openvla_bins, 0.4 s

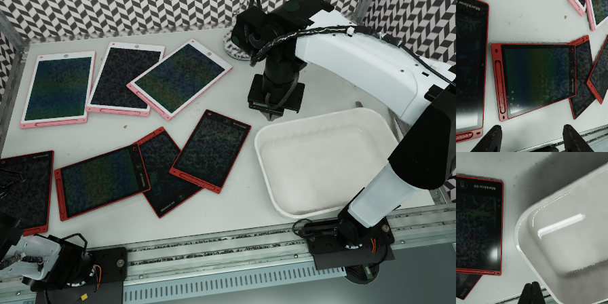R 95 -78 640, 2 44 90, 96 24 -14, 0. L -439 65 593, 40 -10 91, 79 -47 -39, 49. Camera 704, 0 -46 -89

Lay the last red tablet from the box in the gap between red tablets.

128 128 128 128 128 128 0 128 129 128 129 128 128 138
